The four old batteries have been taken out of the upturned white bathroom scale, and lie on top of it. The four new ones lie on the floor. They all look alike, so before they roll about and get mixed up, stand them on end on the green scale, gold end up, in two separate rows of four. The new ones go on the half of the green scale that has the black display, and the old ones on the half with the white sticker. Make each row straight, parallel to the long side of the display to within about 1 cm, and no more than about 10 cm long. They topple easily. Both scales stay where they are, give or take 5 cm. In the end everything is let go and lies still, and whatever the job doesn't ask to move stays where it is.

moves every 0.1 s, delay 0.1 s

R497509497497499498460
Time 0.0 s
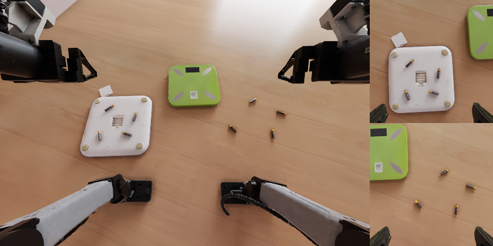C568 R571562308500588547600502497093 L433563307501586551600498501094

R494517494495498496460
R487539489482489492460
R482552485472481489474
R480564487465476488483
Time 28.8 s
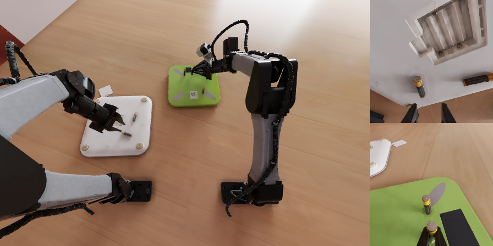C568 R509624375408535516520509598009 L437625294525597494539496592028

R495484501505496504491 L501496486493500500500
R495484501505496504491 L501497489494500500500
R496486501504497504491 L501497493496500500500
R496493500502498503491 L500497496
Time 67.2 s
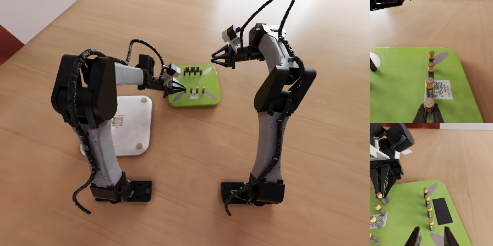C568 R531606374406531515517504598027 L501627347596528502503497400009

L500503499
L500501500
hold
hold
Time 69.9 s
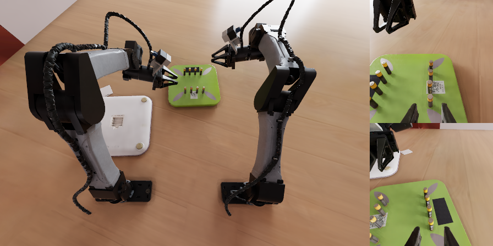C568 R531606374406531515517504598027 L493612346595531502503497400028

L496489500500500497500
L496489501500500497500
L497490502500500497500
L498492502
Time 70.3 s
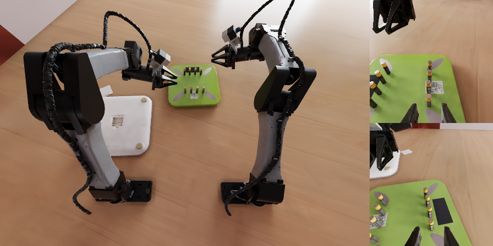C568 R531606374406531515517504598027 L492611346595530501502497400028

L499496500
L500499500
hold
hold
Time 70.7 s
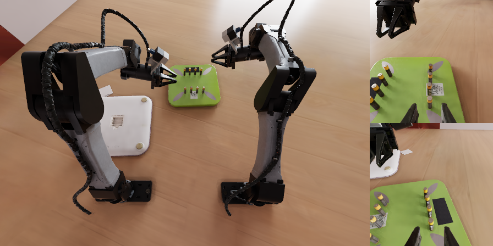C568 R531606374406531515517504598027 L492609346596528501502497400028

hold
hold
hold
hold
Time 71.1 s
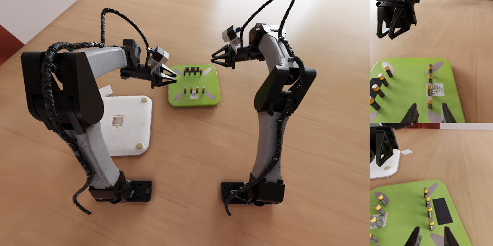C568 R531606374406531515517504598028 L492609346596528501502497400028

hold
hold
hold
hold
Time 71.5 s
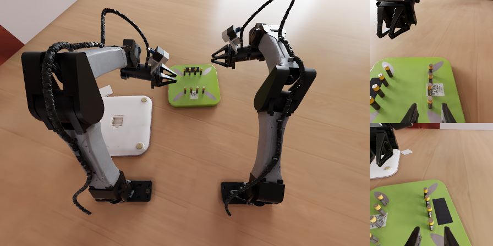C568 R531606374406531515517504598028 L492609346596528501502497400028

hold
hold
hold
hold
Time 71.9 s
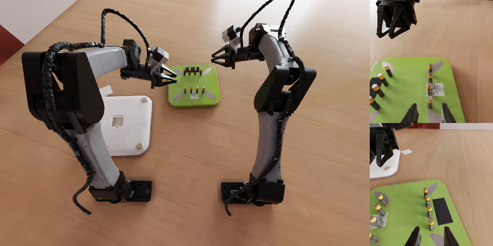C568 R531606374406531515517504598028 L492609346596528501502497400028

done
